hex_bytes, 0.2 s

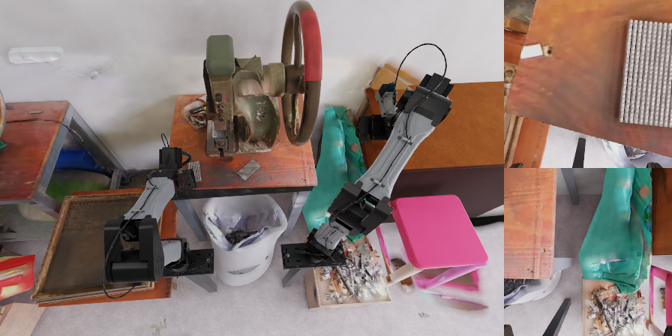R 355 605 466, -3 88 47, 100 1 5, 92. L -259 856 429, -14 90 42, 96 1 29, 74. Camera 919, 0 87 50, 100 0 0

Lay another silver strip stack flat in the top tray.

8008008008008008000008529658DC78D8118C32FD
